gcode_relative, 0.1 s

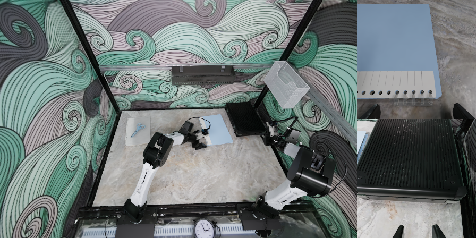R 407 -464 109, 80 10 -59, 13 -99 0, 27. L 422 -89 18, 8 -83 -55, -99 -11 2, 75. Camera -103 95 889, 64 -1 -76, -2 -100 -1

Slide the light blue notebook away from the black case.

T1 G91 G1 X0.0 Y0.0 Z0.0 A0.0 B0.0 C0.0 S28.0
T2 G91 G1 X0.2 Y-1.4 Z-0.3 A0.0 B0.0 C0.0 S74.8
